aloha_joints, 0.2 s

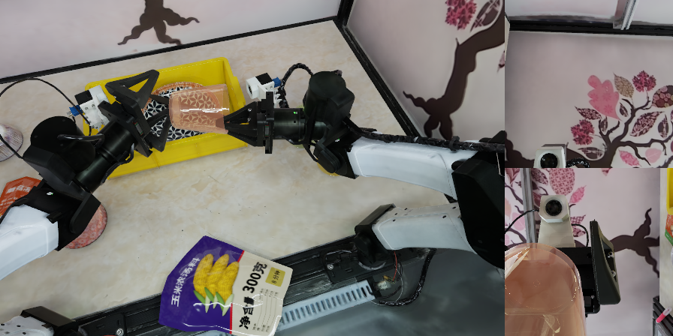R joints 21 68 25 42 -51 91, 253 -69 232, 30 95 -2, -4 -1 -100, 4. L joints -37 73 36 39 12 -92, 309 29 273, 66 -75 2, 0 3 100, 91. Camera -112 -12 711, 48 -15 -87, -29 -96 0
[-0.652, 1.277, 0.624, 0.677, 0.215, -1.606, 0.98, 0.370, 1.187, 0.437, 0.733, -0.899, 1.586, 0.05]

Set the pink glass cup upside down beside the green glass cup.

[-0.703, 1.277, 0.619, 0.682, 0.221, -1.606, 0.99, 0.374, 1.208, 0.442, 0.773, -0.893, 1.581, 0.00]
